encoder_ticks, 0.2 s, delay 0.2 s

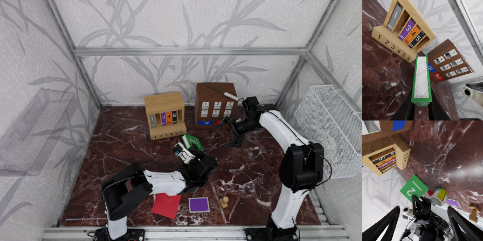R joints 8 110 97 -67 -46 47, 377 -130 178, 2 73 -68, -57 -55 -61, 93. L joints -60 106 56 17 -61 -76, 339 4 145, 96 7 -25, 24 -66 71, 22. Camera -119 59 889, 64 0 -77, -1 -100 0
2142,3304,3147,1291,1524,2588,93,1363,3249,2690,2246,1351,1185,22

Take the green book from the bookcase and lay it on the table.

2183,3320,3130,1220,1531,2798,94,1358,3246,2691,2230,1327,1178,0
